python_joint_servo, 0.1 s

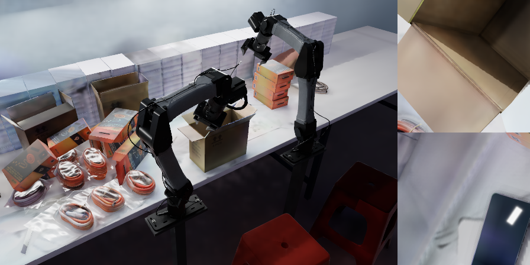R joints -1 100 114 -72 7 59, 416 -346 284, 52 -13 -85, -77 -50 -39, 91. L joints -83 73 81 -92 -33 -28, 114 136 246, 55 -2 -84, -67 -60 -43, 39. Camera -685 662 884, 69 -44 -58, -54 -84 0
right.servo_j([-0.013, 1.749, 1.986, -1.259, 0.128, 1.037])
right.gripper.move(0.091)
left.servo_j([-1.451, 1.266, 1.408, -1.612, -0.573, -0.493])
left.gripper.move(0.039)

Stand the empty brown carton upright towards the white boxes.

right.servo_j([0.158, 2.083, 2.259, -1.505, 0.321, 1.470])
left.servo_j([-1.345, 1.257, 1.390, -1.529, -0.579, -0.794])
left.gripper.move(0.045)
